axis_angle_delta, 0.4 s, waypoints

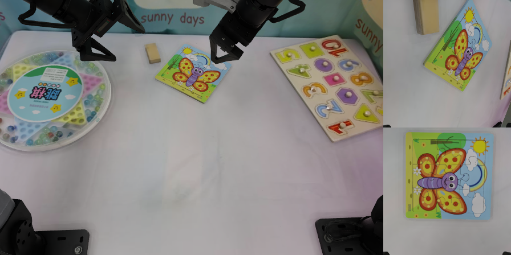R 374 -61 135, 20 31 -93, 84 -55 0, 91. L 388 153 129, 14 -63 -76, 17 -74 65, 91. Camera -61 44 533, 50 -5 -86, -5 -100 3

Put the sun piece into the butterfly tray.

right position: 0.0 0.0 0.0; rotation: -0.15 0.64 -0.75 0.1; gripper: 9.2
left position: 0.1 -0.2 0.0; rotation: -0.75 -0.50 -0.44 0.6; gripper: 9.2
